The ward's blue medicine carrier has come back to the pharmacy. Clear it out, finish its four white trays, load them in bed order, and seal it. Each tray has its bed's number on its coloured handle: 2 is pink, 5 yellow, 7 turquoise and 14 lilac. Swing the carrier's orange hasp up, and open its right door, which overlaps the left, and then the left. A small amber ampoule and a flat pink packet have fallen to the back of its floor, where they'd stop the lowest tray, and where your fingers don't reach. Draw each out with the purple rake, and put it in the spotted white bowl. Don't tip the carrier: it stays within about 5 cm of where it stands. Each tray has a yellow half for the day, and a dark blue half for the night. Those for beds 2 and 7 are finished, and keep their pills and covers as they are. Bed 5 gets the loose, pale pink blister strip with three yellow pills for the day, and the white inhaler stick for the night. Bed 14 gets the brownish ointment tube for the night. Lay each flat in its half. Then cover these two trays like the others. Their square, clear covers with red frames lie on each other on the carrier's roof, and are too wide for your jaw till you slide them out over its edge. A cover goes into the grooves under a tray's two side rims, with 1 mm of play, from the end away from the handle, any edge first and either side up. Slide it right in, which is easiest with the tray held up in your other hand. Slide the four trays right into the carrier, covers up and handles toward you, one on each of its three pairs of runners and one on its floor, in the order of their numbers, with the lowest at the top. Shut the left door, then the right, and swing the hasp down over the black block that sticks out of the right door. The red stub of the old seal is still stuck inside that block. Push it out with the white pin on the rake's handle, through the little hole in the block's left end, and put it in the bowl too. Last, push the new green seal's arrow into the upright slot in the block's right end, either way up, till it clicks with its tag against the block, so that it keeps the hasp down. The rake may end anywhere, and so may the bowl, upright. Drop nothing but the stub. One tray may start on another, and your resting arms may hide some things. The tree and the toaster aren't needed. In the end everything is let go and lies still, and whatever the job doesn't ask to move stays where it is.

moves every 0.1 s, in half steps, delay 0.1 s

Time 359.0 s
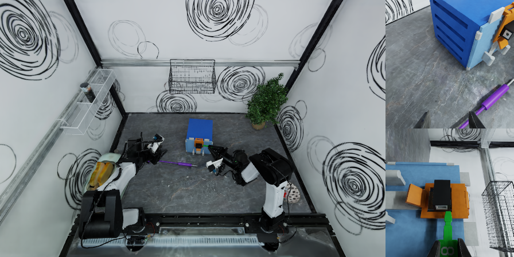C550 R525693372424498565502400499019 L461690367554558561574502433037

R498514500
R500514498
R500514498
R500514498
R500514500
R500510500
R500506500
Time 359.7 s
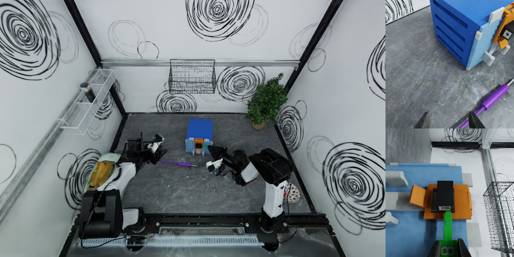C550 R524694372424499565501400500019 L461690367554558561574502433037

hold
hold
hold
hold
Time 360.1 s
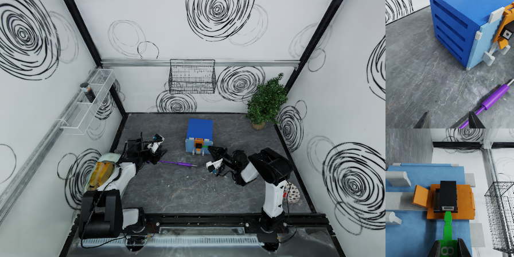C550 R524695372424499565501400500019 L461690367554558561574502433037

hold
R496498496
R491498495500498500490
R489498491
R487498491500496500490
R491500493
R491500493
